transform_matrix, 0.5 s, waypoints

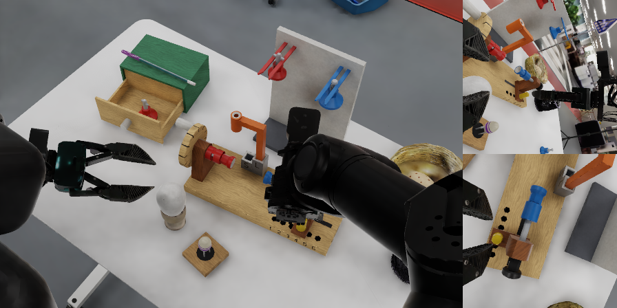R 483 -131 107, 34 9 -94, 42 -91 6, 33. L 372 112 151, 61 -75 -25, -79 -53 -31, 41. Camera 18 -325 967, 47 34 -81, 59 -81 0
right matrix: 0.844 0.415 0.338 0.483 0.411 -0.907 0.089 -0.131 0.344 0.064 -0.937 0.107; gripper: 0.033
left matrix: -0.098 -0.788 0.607 0.372 -0.389 -0.531 -0.753 0.112 0.916 -0.310 -0.254 0.151; gripper: 0.041

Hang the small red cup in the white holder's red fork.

right matrix: 0.424 0.759 0.494 0.479 0.813 -0.559 0.162 -0.063 0.399 0.333 -0.854 0.124; gripper: 0.034
left matrix: -0.338 -0.862 0.379 0.501 -0.578 -0.128 -0.806 0.195 0.743 -0.491 -0.455 0.135; gripper: 0.042
